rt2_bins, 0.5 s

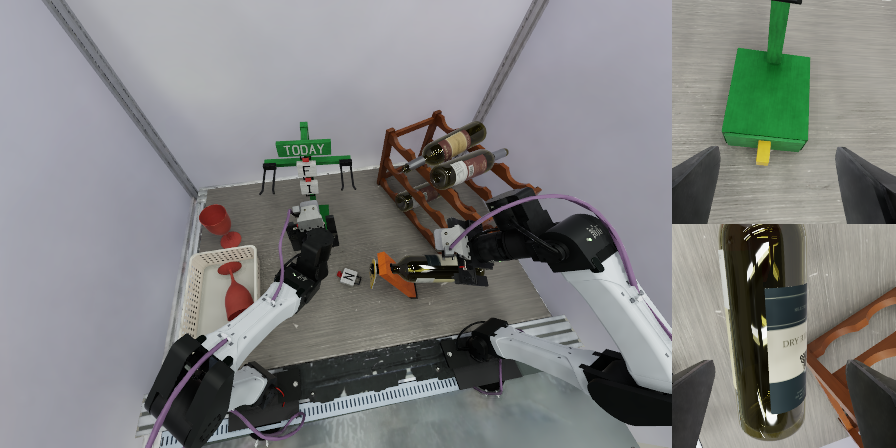R 186 -210 263, 32 47 -82, 95 -18 26, 87. L 370 108 190, 96 -5 -28, -2 -100 9, 74. Camera -27 107 824, 53 -8 -84, -17 -99 -1

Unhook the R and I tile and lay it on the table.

0 128 128 128 128 128 128 1 161 128 141 141 105 121 41
